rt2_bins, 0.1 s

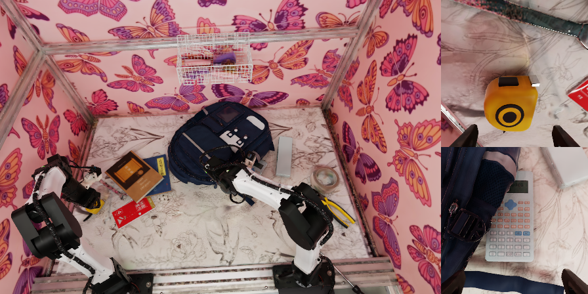R 328 -131 90, 46 -33 -83, -58 -82 0, 93. L 286 457 59, -2 -3 -100, -36 -93 3, 69. Camera -96 -45 983, 54 -1 -84, -5 -100 -3

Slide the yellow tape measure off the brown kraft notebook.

0 128 128 128 128 128 128 0 128 128 124 128 128 128 64
